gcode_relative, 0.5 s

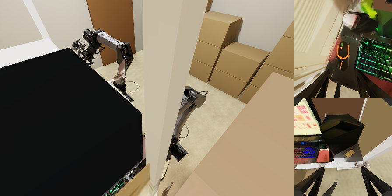R 194 -447 663, 84 1 -54, 1 -100 -2, 92. L 292 322 435, 58 23 -78, 36 -93 -1, 60. Camera 362 493 1162, -44 -55 -71, -78 63 0

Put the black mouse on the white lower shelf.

T2 G91 G1 X24.9 Y10.8 Z-36.5 A1.0 B0.5 C0.2 S59.2
